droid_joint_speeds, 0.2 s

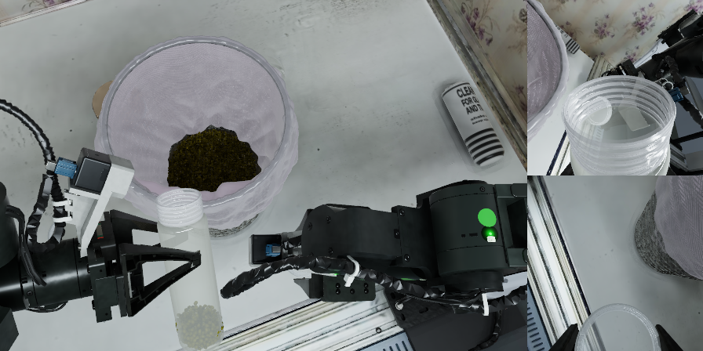R joints 70 60 65 -65 7 -3, 98 -77 227, 28 43 -86, 93 -34 14, 50. L joints -30 57 59 -37 62 -16, 134 53 330, -11 -95 -28, -70 -13 70, 49. Camera 13 9 835, 31 -12 -94, -35 -94 0

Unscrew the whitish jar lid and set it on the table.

[0.80, -0.17, -0.99, 0.31, 1.36, 1.79, 0.90, -0.04, 0.65, 0.77, -0.45, -0.08, -1.18, 0.92]
